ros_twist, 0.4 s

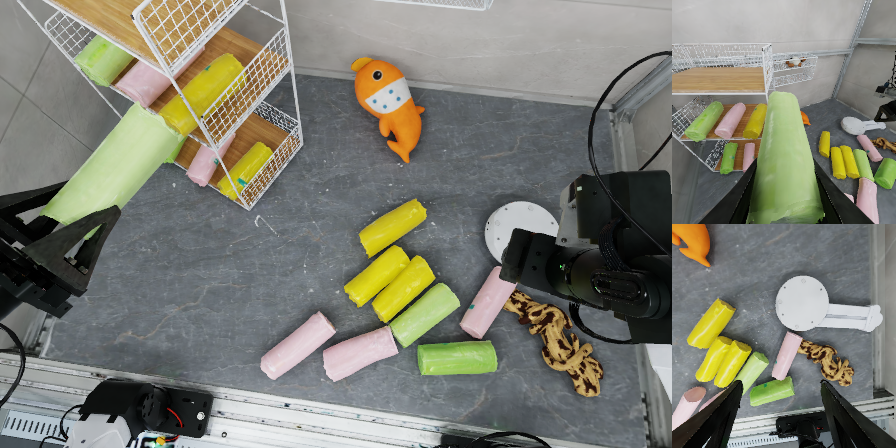R 298 -266 218, 31 -6 -95, -16 -99 1, 79. L 241 246 405, 88 -42 -23, -43 -90 -1, 42. Camera 150 -3 723, 31 5 -95, 15 -99 0

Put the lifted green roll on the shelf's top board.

right_twist: {linear: {x: 0.000, y: 0.002, z: 0.000}, angular: {x: 0.01, y: 0.00, z: 0.00}}
right_gripper: {position: 0.079}
left_twist: {linear: {x: 0.110, y: 0.193, z: 0.132}, angular: {x: 0.03, y: -0.14, z: 0.34}}
left_gripper: {position: 0.039}
